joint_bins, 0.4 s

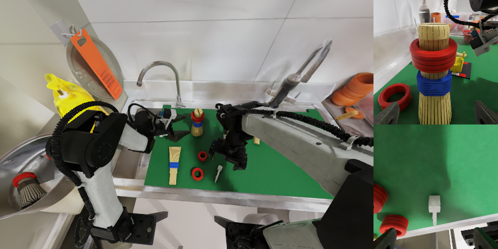R joints 19 99 69 -72 -9 41, 230 -121 68, -25 8 -96, -38 -92 2, 84. L joints -5 122 44 73 69 4, 387 38 95, 28 -96 -3, -96 -28 1, 81. Camera 78 -2 556, 55 7 -83, 7 -100 -3

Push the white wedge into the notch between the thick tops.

127 132 117 143 127 127 114 128 128 128 128 128 128 220
